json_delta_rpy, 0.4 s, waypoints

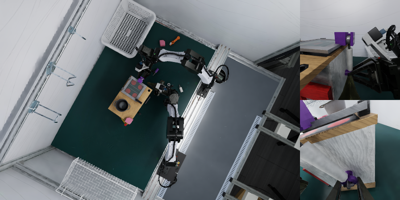R 430 -104 111, 3 97 -24, 94 -11 -31, 28. L 365 -100 144, 99 9 13, 9 -100 -1, 0. Camera 286 43 1378, 2 -4 -100, -89 -46 0

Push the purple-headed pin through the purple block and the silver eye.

{"right": {"rotation": {"roll": 0.0, "pitch": 0.2, "yaw": 0.0}, "grip": 0.00}, "left": {"position": {"x": 11.7, "y": -1.2, "z": 0.0}, "rotation": {"roll": 0.4, "pitch": -0.1, "yaw": -0.4}}}
